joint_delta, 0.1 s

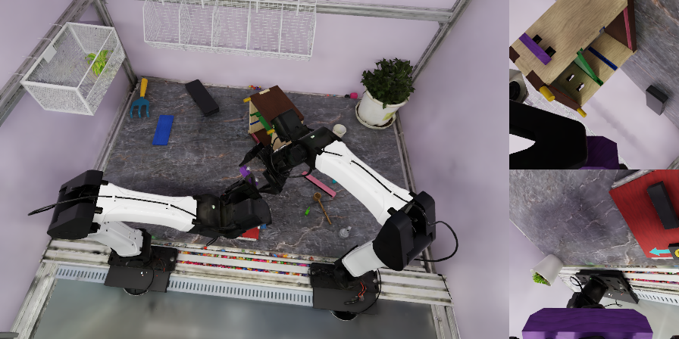R joints 40 87 76 -53 -34 80, 210 -5 207, -8 67 -74, -56 -65 -52, 83. L joints -79 83 52 -18 -63 87, 206 8 195, 92 -14 -37, -16 71 -68, 18. Camera -160 -30 888, 50 3 -87, 10 -100 2

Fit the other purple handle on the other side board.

R506510492528515518501 L500499500500500500482
